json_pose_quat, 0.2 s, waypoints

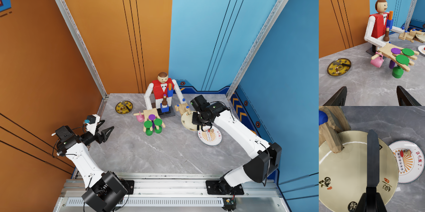R 317 -178 214, 41 -7 -91, -20 -98 -1, 13. L 249 340 284, 80 -55 -24, -57 -82 -1, 71. Camera -123 55 885, 64 1 -77, 0 -100 -1
{"right": {"position": [0.317, -0.178, 0.214], "rotation": [0.016, 0.972, -0.100, 0.214], "gripper": 0.013}, "left": {"position": [0.249, 0.340, 0.284], "rotation": [0.180, 0.752, -0.237, 0.588], "gripper": 0.071}}

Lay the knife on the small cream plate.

{"right": {"position": [0.321, -0.181, 0.225], "rotation": [0.013, 0.965, -0.104, 0.238], "gripper": 0.000}, "left": {"position": [0.249, 0.339, 0.283], "rotation": [0.175, 0.755, -0.235, 0.586]}}
